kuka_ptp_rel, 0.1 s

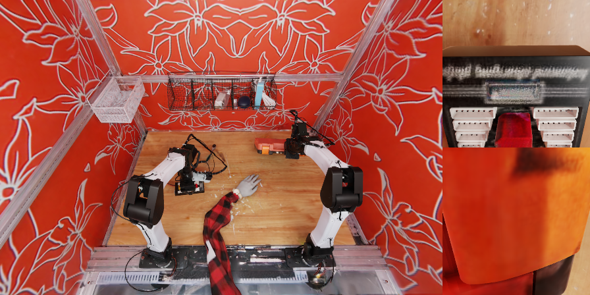R joints 2 109 88 -39 0 96, 481 -291 121, 51 0 -86, -86 8 -50, 18. L joints -15 100 75 -66 3 68, 293 220 75, -5 -3 -100, -99 -14 6, 67. Camera -126 65 882, 64 0 -77, -1 -100 0

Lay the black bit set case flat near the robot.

R: PTP_REL {A1 0.50, A2 1.81, A3 7.32, A4 -7.43, A5 -0.30, A6 1.85}
R: GRIP(2.9)
L: PTP_REL {A1 2.49, A2 -3.86, A3 -4.60, A4 0.67, A5 0.10, A6 3.25}
L: GRIP(25.8)
